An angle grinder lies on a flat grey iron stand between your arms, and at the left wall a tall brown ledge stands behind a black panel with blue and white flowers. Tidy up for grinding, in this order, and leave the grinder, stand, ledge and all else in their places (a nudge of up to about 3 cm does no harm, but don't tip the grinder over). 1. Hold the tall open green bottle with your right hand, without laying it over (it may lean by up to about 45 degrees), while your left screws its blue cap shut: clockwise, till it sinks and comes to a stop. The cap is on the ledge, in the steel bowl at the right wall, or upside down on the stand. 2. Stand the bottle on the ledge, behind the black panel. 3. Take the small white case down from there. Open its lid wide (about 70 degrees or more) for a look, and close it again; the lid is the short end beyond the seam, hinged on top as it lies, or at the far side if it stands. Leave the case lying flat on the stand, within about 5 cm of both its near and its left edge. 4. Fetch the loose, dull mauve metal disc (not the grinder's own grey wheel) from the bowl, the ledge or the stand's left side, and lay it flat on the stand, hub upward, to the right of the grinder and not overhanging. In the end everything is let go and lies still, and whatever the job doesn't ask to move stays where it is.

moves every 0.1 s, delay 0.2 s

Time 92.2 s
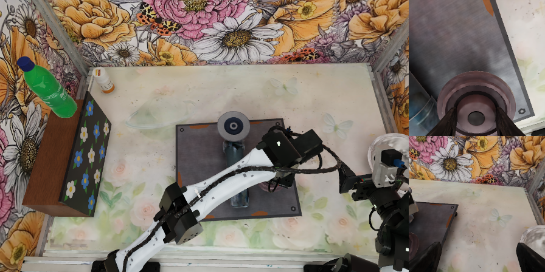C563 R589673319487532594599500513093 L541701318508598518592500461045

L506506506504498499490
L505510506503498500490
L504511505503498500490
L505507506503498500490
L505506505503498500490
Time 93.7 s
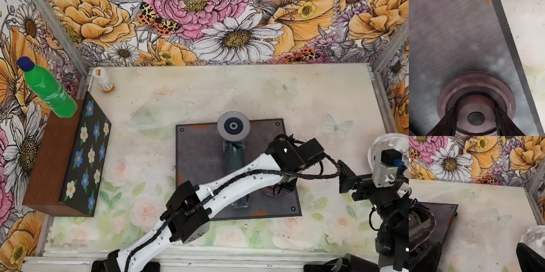C563 R589673319487532594599500513093 L544711318506598517592501461045

L500497503
L500497503
L501497503
L500497503
L500497503
L500498503
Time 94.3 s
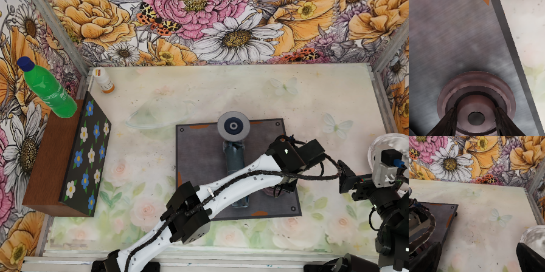C563 R589673319487532594599500513093 L544711318505598519592502461045

L500497502
L500497502501499500516
L500498502501499500516
L500498502501500500515
L501498499
L501499498
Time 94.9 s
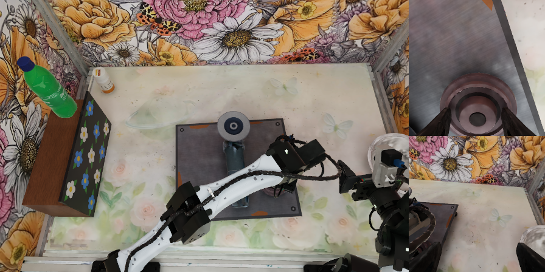C563 R589673319487532594599500513093 L544711319505598521593504463059

L501499497
L501480497499501497500
L500462497500501495500
L495447497502501493500
L488443495502501493500
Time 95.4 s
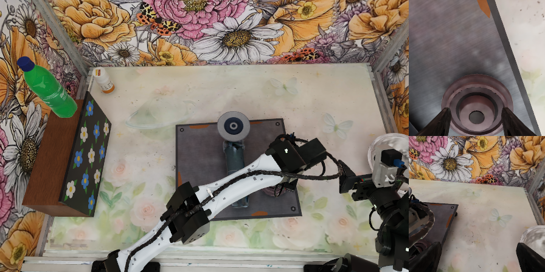C563 R589673319487532594599500513093 L544708320507597522593502463060

L475443493502501495500
L470438494503501494500
L475454496502501496500
L483475497
L492496497
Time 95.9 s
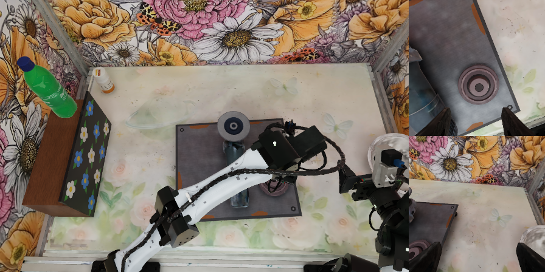C563 R589673319487532594599500513093 L541686320516595528593495463060

L496505497497502502500
L497505497498502502500
L498505497498502501500
L498504498
L499501499
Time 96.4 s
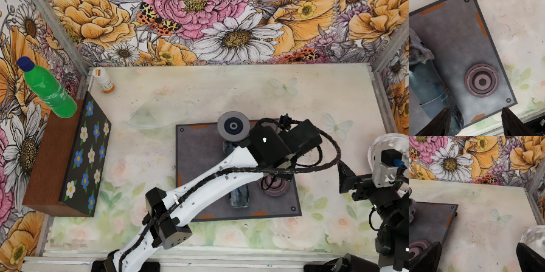C563 R589673319487532594599500513093 L538682319517594528593494463060

L500496500
L500496500
L501496500
L501495500
L501494501
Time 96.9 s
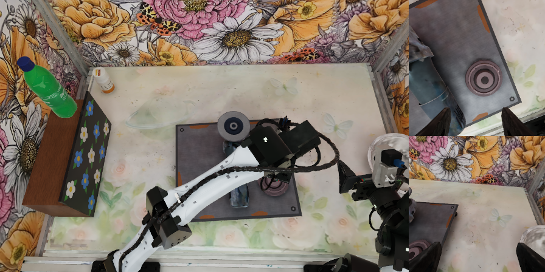C563 R589673319487532594599500513093 L537684319516595526592495462060

L501495501
L500497500
hold
hold
hold
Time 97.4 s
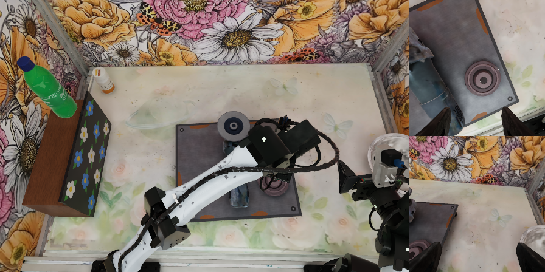C563 R589673319487532594599500513093 L537683319518595527592494462060

hold
hold
hold
hold
hold
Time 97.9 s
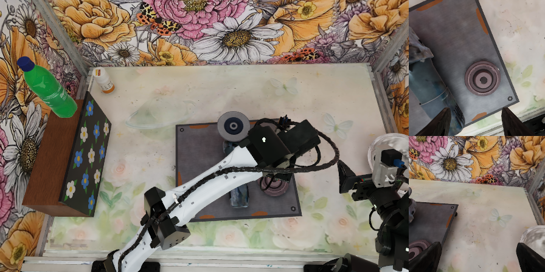C563 R589673319487532594599500513093 L537683319518595527592494462060

hold
hold
hold
hold
hold
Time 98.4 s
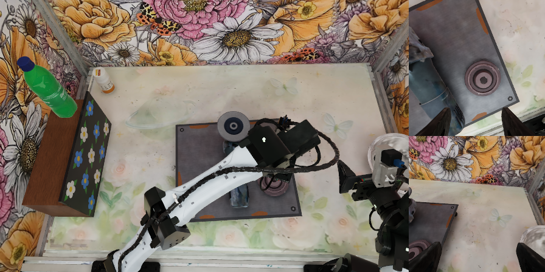C563 R589673319487532594599500513093 L537683319517595527592494462060

hold
hold
hold
hold
hold
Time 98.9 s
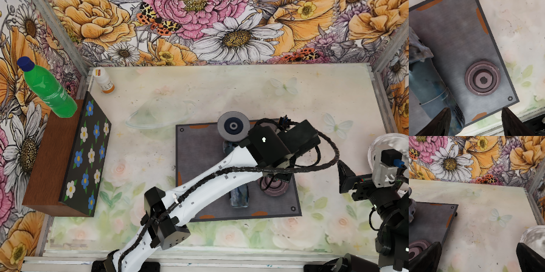C563 R589673319487532594599500513093 L537683319517595527592494462060

done
